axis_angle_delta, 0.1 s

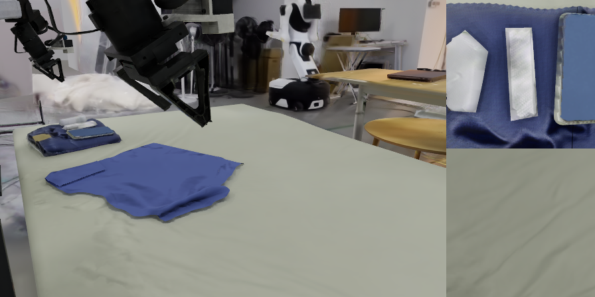R 276 -392 316, 50 1 -87, 3 -100 0, 92. L 260 644 241, 46 7 -88, 17 -99 1, 91. Camera 103 -792 402, 48 83 -30, 87 -50 0

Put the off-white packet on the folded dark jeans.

right position: 0.0 0.0 0.0; rotation: -0.03 -0.91 0.41 0.1; gripper: 9.2
left position: -0.4 -0.7 1.6; rotation: 0.17 -0.63 0.76 2.3; gripper: 9.2
